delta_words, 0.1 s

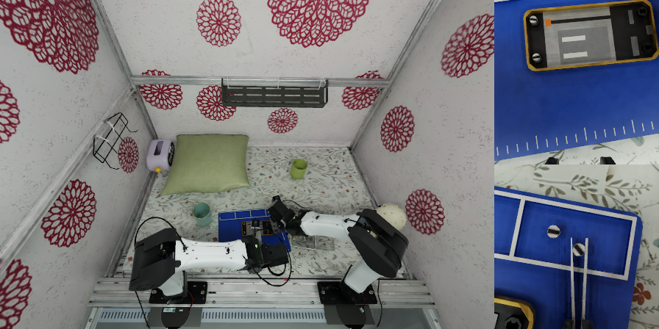R 153 850 402, -9 87 48, 96 -5 27, 6. L 38 790 266, 4 86 50, 100 -1 -6, 28. Camera 868, 1 75 66, 100 -2 0

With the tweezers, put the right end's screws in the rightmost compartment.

R right 5 down 1 away 4 tipaway 1 cw 1 close 3 L right 0 tipaway 0 open 1
